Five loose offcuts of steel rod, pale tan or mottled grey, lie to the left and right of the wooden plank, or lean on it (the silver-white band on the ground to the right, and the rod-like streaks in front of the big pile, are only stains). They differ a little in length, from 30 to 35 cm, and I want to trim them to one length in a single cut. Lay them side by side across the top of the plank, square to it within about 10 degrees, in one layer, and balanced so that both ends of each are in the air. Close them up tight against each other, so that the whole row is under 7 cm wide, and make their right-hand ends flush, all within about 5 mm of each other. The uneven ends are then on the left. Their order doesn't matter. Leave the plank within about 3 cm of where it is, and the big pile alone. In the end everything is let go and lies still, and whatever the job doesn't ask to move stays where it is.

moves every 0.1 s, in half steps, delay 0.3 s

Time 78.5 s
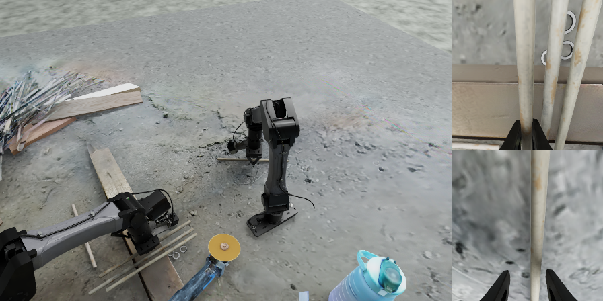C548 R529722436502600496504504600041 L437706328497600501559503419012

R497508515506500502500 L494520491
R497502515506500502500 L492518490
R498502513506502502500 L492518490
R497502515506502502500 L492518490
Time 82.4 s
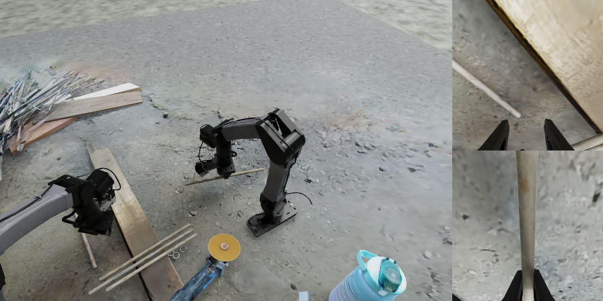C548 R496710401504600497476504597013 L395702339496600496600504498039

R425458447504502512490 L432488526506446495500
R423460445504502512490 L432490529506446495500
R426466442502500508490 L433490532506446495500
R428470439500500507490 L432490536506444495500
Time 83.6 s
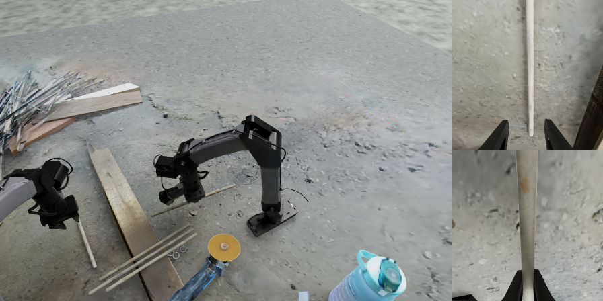C548 R467705371502600500459501591013 L369702346497600497581504559039

R431466431498498506490
R434466431498496506490
R435464432497496508490 L498500496
R437466433498496506490 L498500496
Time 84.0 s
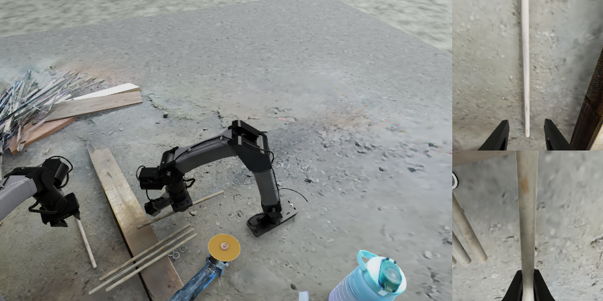C548 R457704360502600501454500589013 L369701348499600499581502559039

R435466432498496506490 L498500496
R436466430497496505490 L498500496
R438466431497496505490
R461466451
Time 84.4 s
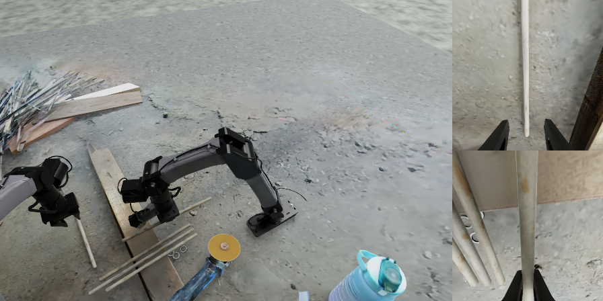C548 R447702350501600501448500586013 L369701348499600498580502560039

R467468456497500505490
R473470458498500503490
R464470454497498505490
R469474460497498505490
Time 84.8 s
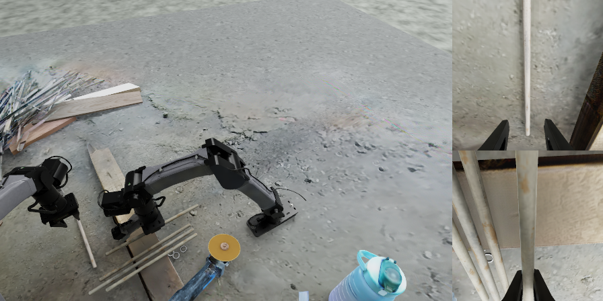C548 R439702342500600501445500583013 L369701348500600497580502560039

R479478467
R484482474
R482482473497502505490
R480484472495500507490
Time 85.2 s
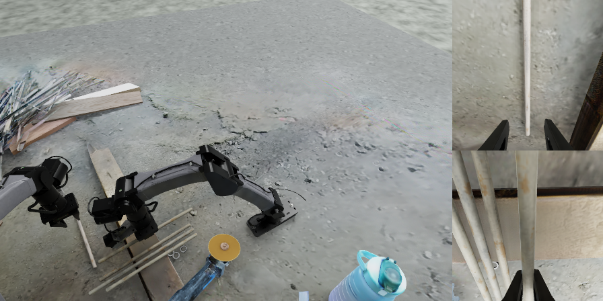C548 R435701337500600501442500582013 L369701348499600497580502560039

R480482472495500507490
R480482472495500507490
R479480471495500507490
R482480473495502507490
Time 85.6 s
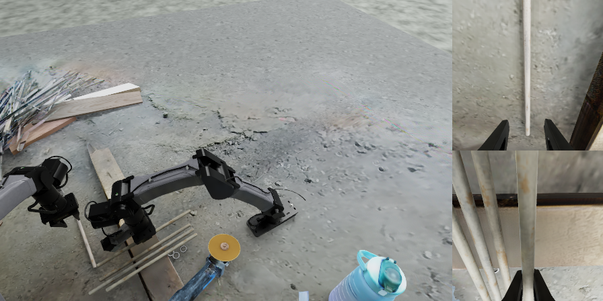C548 R433703336502600501441500581013 L369701348500600497580502560039

R487476477495502507490
R491474482495502507490
R491472484495502507490
R490472483495504507490
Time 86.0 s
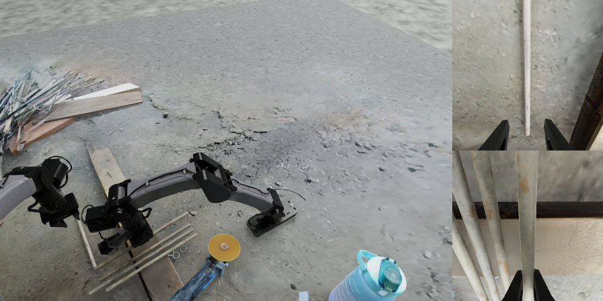C548 R432704334502600501440500580013 L369701348500600497580502560039

R490472483494502508490
R491478484495502507490
R496486488
R496486492
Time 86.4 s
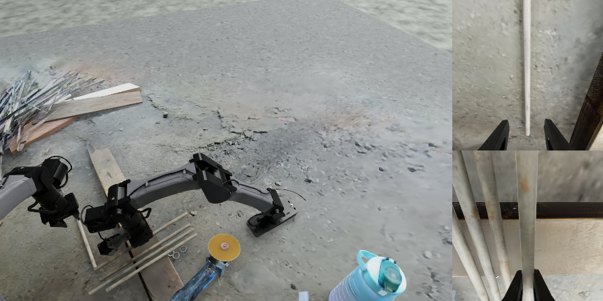C548 R431703333500600501441500581013 L369701348500600497580502560039

R497490498
R499494502
R499496502
hold
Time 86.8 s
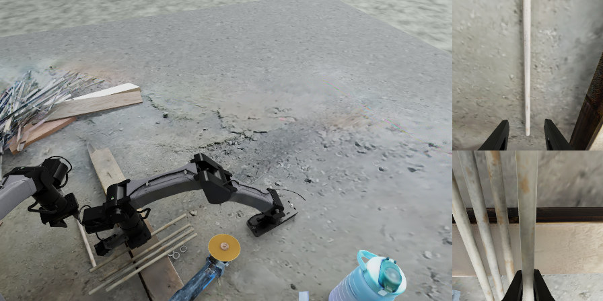C548 R430702332499600499441500581013 L369701348500600497580502560039

R501496503
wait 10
R501510498
R501518496
R499518494
R491514492498500506490
R488510489499500509490
R488510489499500509490
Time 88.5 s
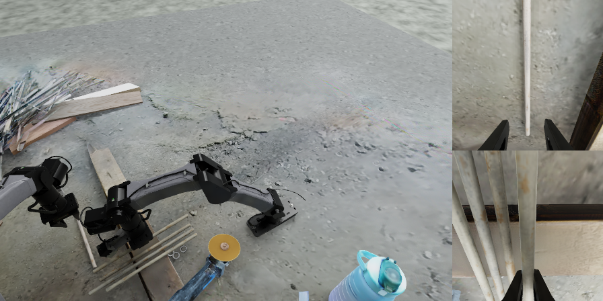C548 R432705332502600500441501581013 L369701348500600497580502560039

R488504489499500509490
R486502488499500509490
R486502488499500509490
R488504489499500509490
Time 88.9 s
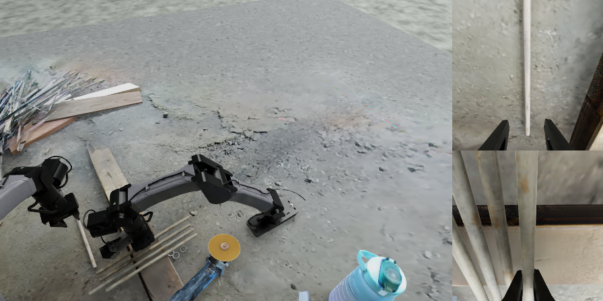C548 R433708332502600500441501581013 L369701348500600497580502560039

R490502490498500506490
R490498490498500506490
R490496490498500506490
R490496490498500506490
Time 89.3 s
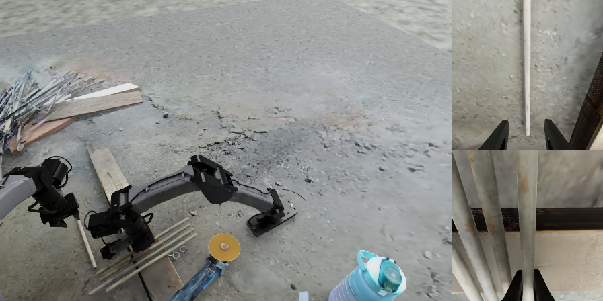C548 R432709332501600500441501581013 L369701348500600497580502560039

R491496489498500506490
R492496490
R494496491
R496496492
R496496495
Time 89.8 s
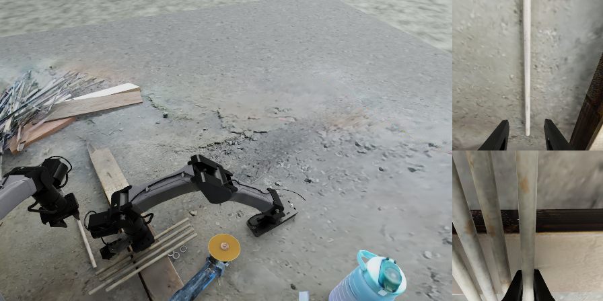C548 R431709332500600499442501581013 L369701348500600497580502560039

R498496499
hold
hold
hold
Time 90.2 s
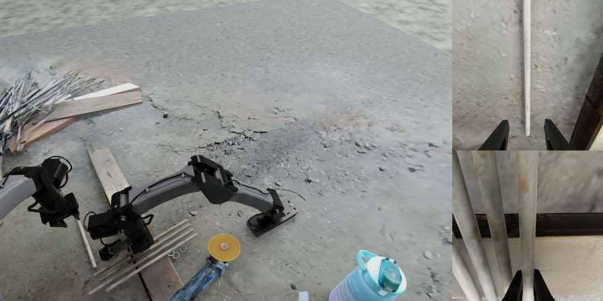C548 R431709331499600499441500581013 L369701348500600497580502560039

hold
hold
hold
R500502500501500498514
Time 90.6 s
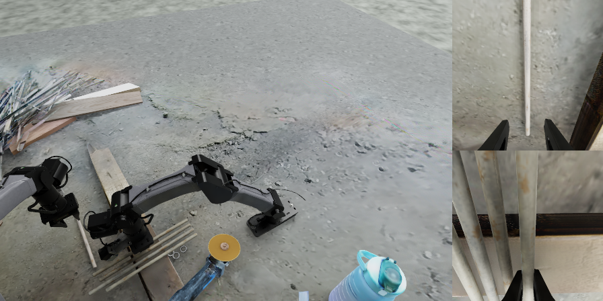C548 R431709331498600499441500581013 L369701348500600497580502560039

R500502500501500498507
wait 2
R500506500
R500506500
R502508501
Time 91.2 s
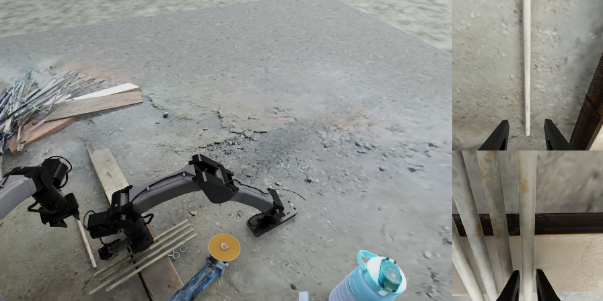C548 R431708331498600499441500581020 L369701348500600497580502560039

R506500502 L500530500
R506490502 L498560499
R506486502 L498574496
R509476501 L498590496
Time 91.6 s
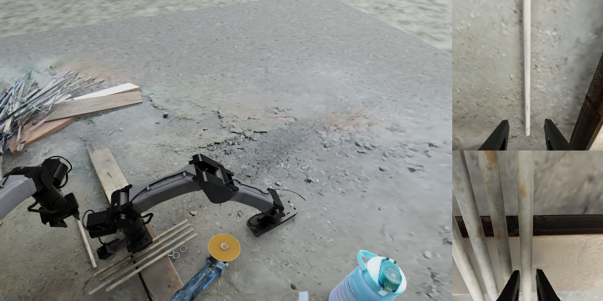C548 R430707331497600499441499581020 L369701348499600498580502560039

R514470500502500494500 L496592502
R517472497502500494500 L497582505
R519482494502500494500 L497574505
R527498489503500492540 L498552506507500500500
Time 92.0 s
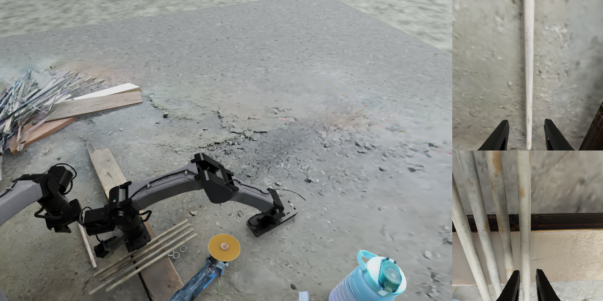C548 R429701330496600498442499581020 L369713347500600495580503560039

R530504484502500494540 L498540506
R530508481502500497540 L499526502
R532512481502500497534 L498520499
R524514482500500500523 L499516494
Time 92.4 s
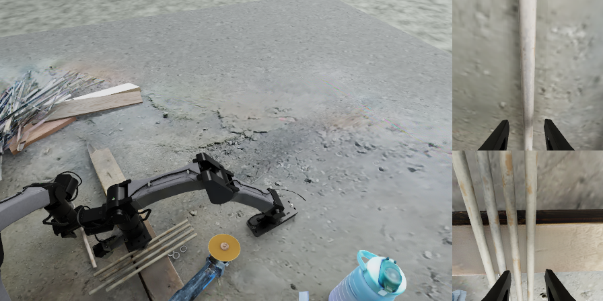C548 R431699328497600499441500581059 L369721347500600497580502560039

R513516485501502503507 L500514490
R506522492 L498514489
R498526496 L500512490
R496520499 L499506494
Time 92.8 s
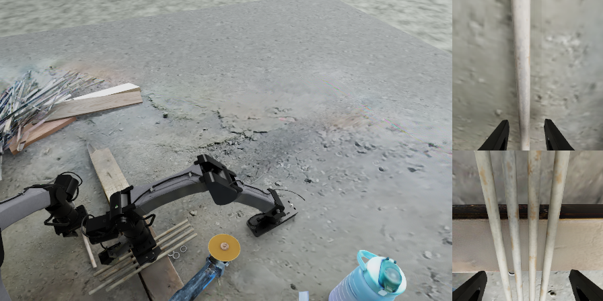C548 R437701325501600500441501581091 L369722348499600499580501560039

R494518501
R496518499
R499522502
R497520501
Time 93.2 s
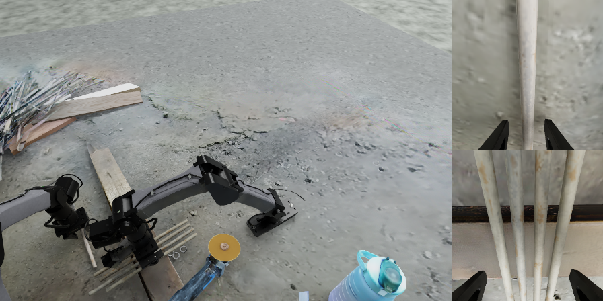C548 R437704325500600499442501581092 L368724347500600498580502560039

R497522501
R497518501
R499518502
R499514502
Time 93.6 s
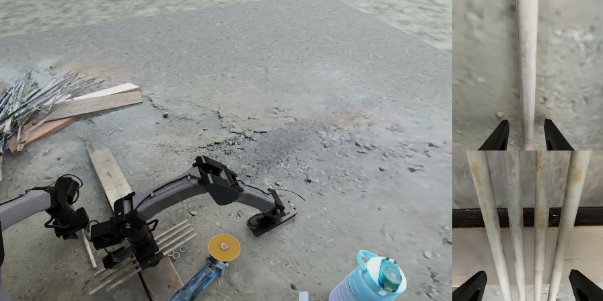C548 R437707325500600499442501581092 L368724347499600498580501560040

R499512502
R499508502
R501508503
R501508503
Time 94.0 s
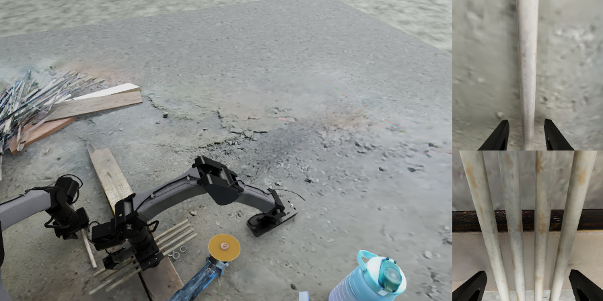C548 R437708324500600499442500581092 L368724347500600498580502560040

R501508503
R501504503
hold
R497498501
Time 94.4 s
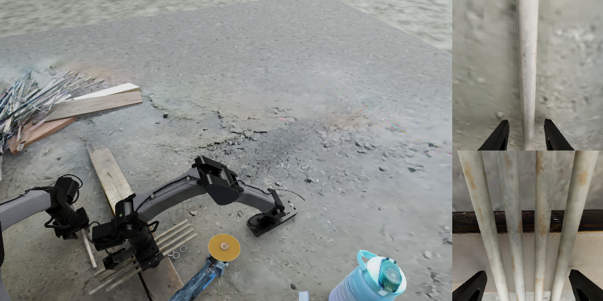C548 R437709325500600499442500581092 L368724347500600498580502560040

R499496502
hold
hold
hold
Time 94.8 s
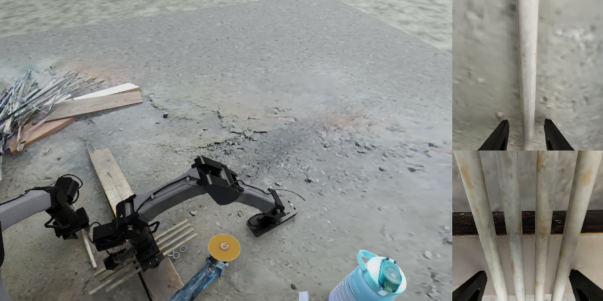C548 R436709324499600499442500581092 L368724347500600498580502560040

hold
hold
R502502501500500500460
R500502500500500500460
R501502498500500500471
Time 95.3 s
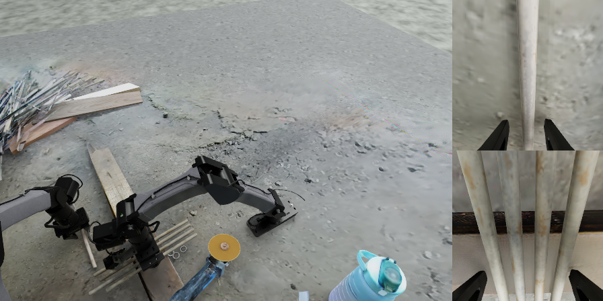C548 R437709324499600499442500581092 L368724347500600498580502560040

R501504498498500499490
R501504498498500499494
R502506497
R502504497
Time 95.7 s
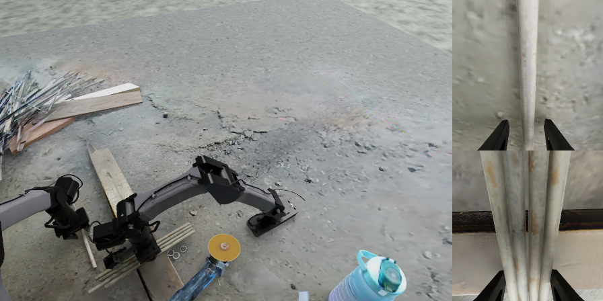C548 R436708325497600500442498581047 L368724347500600498580502560040

R502504497
R501504498498500499514 L500500500498500499460
R501504498498500499514 L500500500500500500460
R501502498498500499509 L500500500500500500485
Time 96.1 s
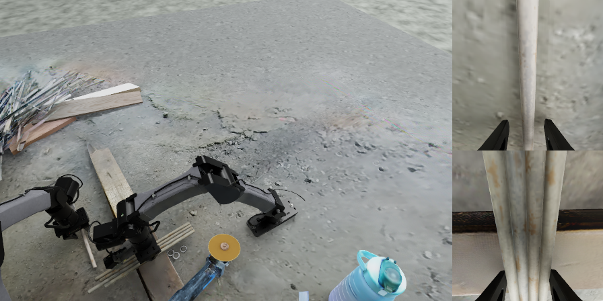C548 R436708325497600500442498581047 L368724347500600498580502560040

L500500500498500499488
L500500500498500499488
L500500500500500500488
R497486501 L500470500
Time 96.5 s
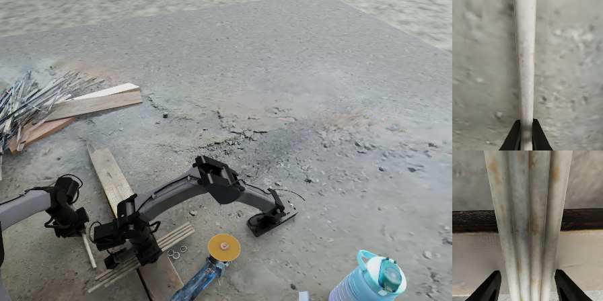C548 R437709325498600499442499581060 L369724347500600498580501560012

R497472501 L500442500
R501446506 L501414498
R508422510499500502500 L502390504502502501490
R531426529497500505500 L518378510507512500490
R551432547495500507500 L533378505510522500490
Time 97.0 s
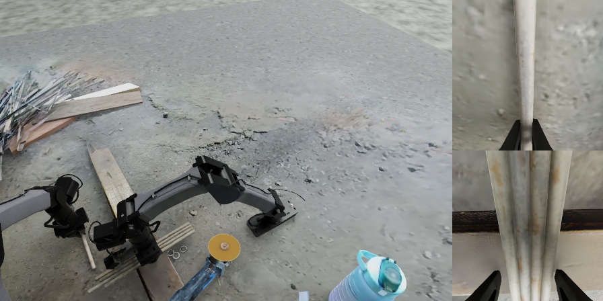C548 R436707325498600499442499581060 L369722345500600494580503560012

R563446560492498509500 L555400494507536500490
R550460565491498513500 L572420486504548501490
R542474567490498515500 L582440486503554499490
R539480560490496518500 L582450490506556499490
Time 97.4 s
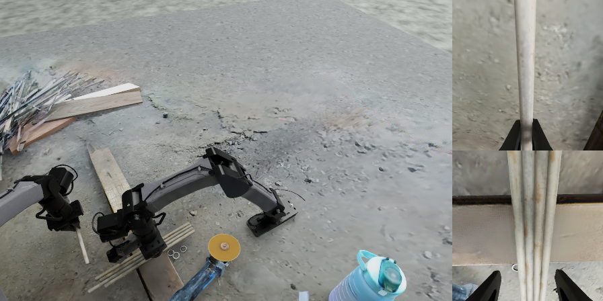C548 R445697328496600497442500581060 L370709346500600496584502555012

R538478558489494519500 L577450494508554498490
R537474556489494519500 L576448499511554498490
R537472556488494521500 L578448500511556498490
R537476556489494519500 L578448500514556497490
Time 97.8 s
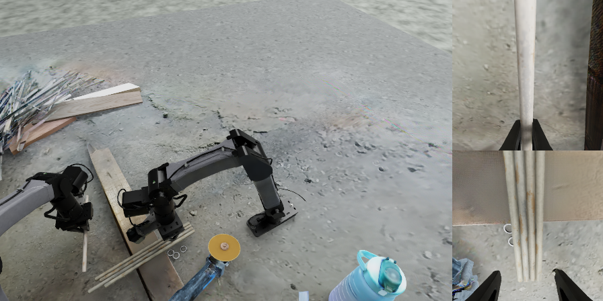C548 R455695339492599493443501582060 L383706342499600492596503529012

R542478555490494518500 L579448498514556497490
R542478555490494518500 L578450495511556498490
R545478555490492518500 L577448497511556498490
R545478555490492518500 L577450497511556498490
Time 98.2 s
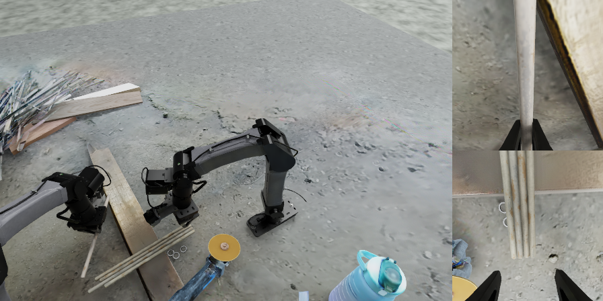C548 R464690349484598488444501583060 L394705340498600492600502502012

R546478553490490518500 L575456496511556498490
R547480551492490516500 L575460493508556498490
R553482550491490513500 L577464494507556500490
R558484549489488512500 L577466494507556500490
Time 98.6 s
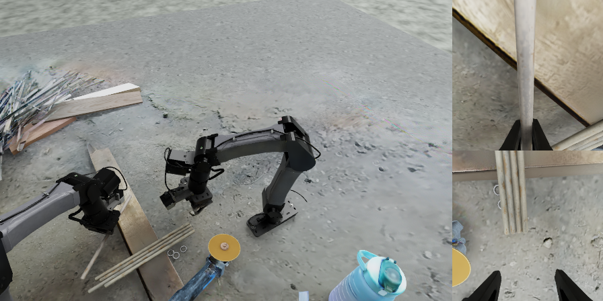C548 R472687359475595484445500584060 L406701338498600495597501474012

R563486546489486509500 L577476494504556501490
R567488541489486509500 L573482492503554502490
R548492518491484506500 L551486496503538502490
R530498499492484502500 L548490497503538502490
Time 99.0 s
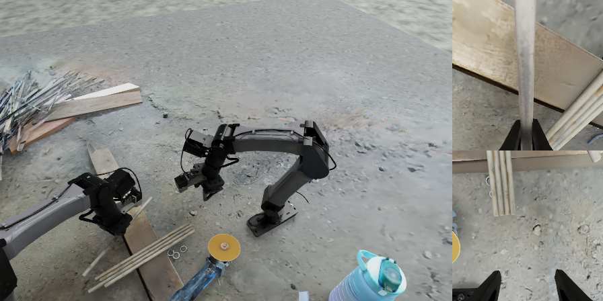C548 R480683370466592481447497585060 L417697336498600498585500448012

R516502487494484498500 L548492497503536502490
R511504488494490498500 L550494498504536501490
R510504490495492497500 L546502497504530501490
R508504491495494497500 L534506499504522501490
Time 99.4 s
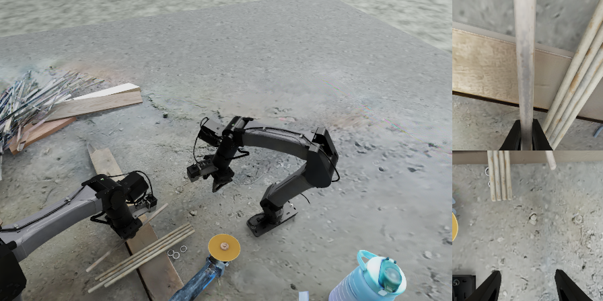C548 R484681374463590478444497583060 L424697335497600497574500433012

R507504493495496497500 L527508506507516500490
R505504496 L528508509508514498490
R503504499 L527510511508512498490
R502504501 L528514509508512498490
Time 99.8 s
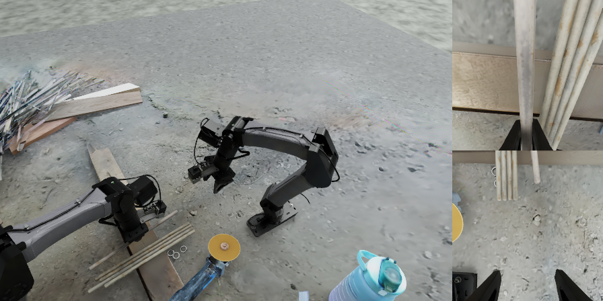C548 R485681372464590476441498581060 L428699333496600496565500424012

R501504503 L526518508506512499490
L524518507506510499490
L523514506506508499490
L518510505506506499490
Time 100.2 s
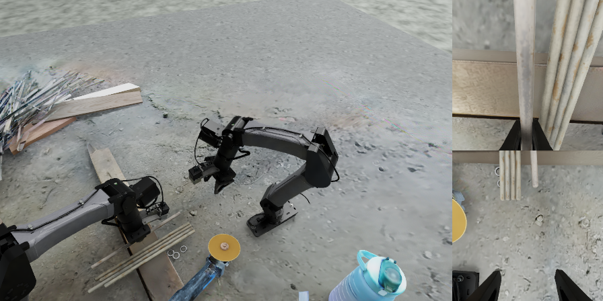C548 R486682372465590475441499581060 L430701333497600497562500422012

L518506505506506499490
L517506504506506499490
L517506504506504499490
L517506504506504499490
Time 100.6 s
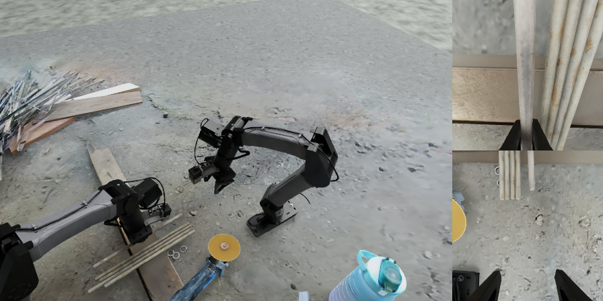C548 R486682372465590475441500581060 L431702333497600498561500421012

L514504505506504499490
L507502505
L502502504
hold
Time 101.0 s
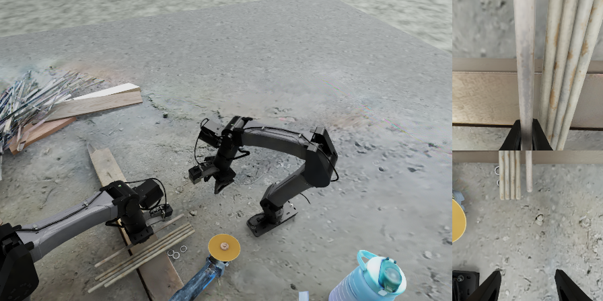C548 R486682372465590475441500581060 L432702333497600499559501419012

hold
hold
hold
hold
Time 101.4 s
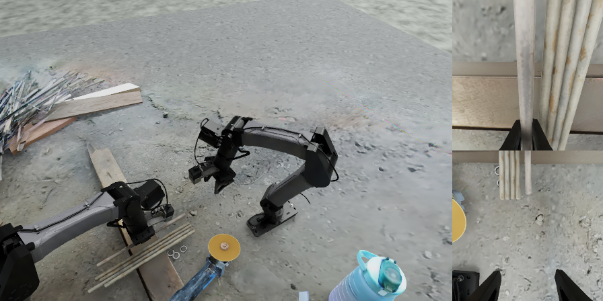C548 R486682372465590475441500581060 L433702334497600501559502419012

L501510498
L501520498
L501520498
L503520499
L506516502
L506516502
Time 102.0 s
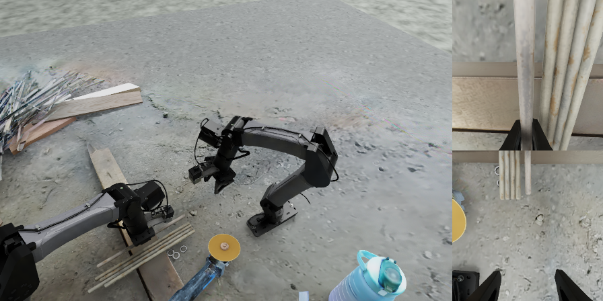C548 R486682372465590475441500581060 L432705333496600500559502419012

L505516503
L503516502
L503512502
L503508502
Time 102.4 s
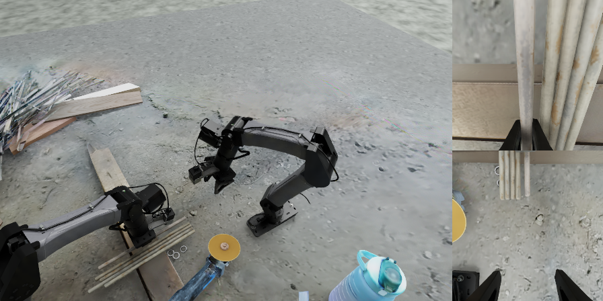C548 R486682372465590475441500581060 L433708333497600500559502419012

L503504502
hold
hold
hold
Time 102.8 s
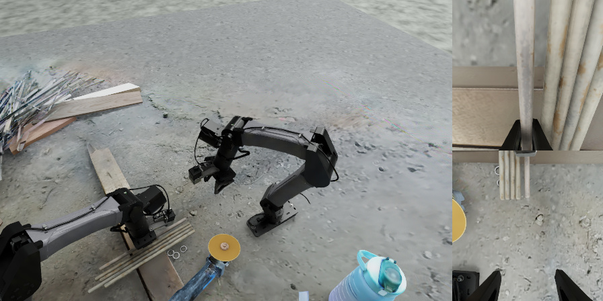C548 R486682372465590475441500581060 L433709333497600500559502419012

L500500500500498500514
L500500500500498500506
hold
hold
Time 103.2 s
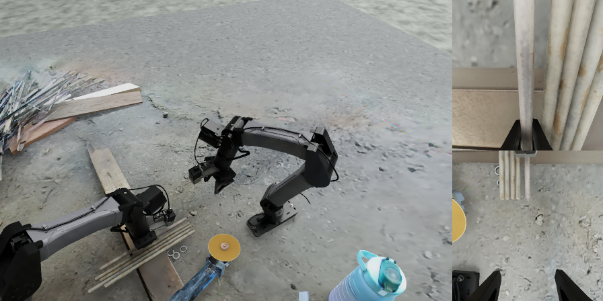C548 R486682372465590475441500581060 L433709334497600500559502419014

hold
hold
hold
L501486498
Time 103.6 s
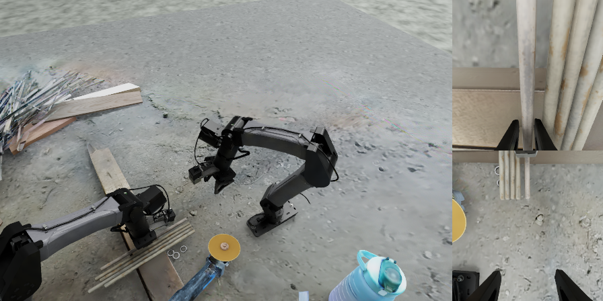C548 R486682372465590475441500581060 L433709334497600501559503419018

L501472498
L501454498
L502436497
L501440491
L497450483
L496466473496500502540
L499470473500498500540
L503474471501498498540
